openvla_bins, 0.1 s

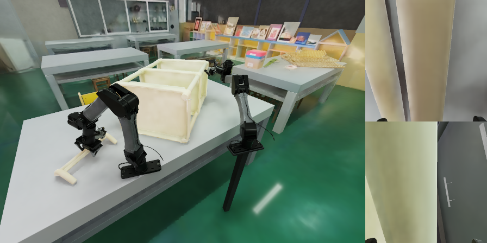R 185 -459 1258, -91 -39 15, 23 -77 -60, 74. L -516 166 850, -34 77 54, 90 44 -5, 70. Camera 664, 0 -83 -56

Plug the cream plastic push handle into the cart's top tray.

127 127 128 129 128 128 200 128 129 129 128 128 127 191
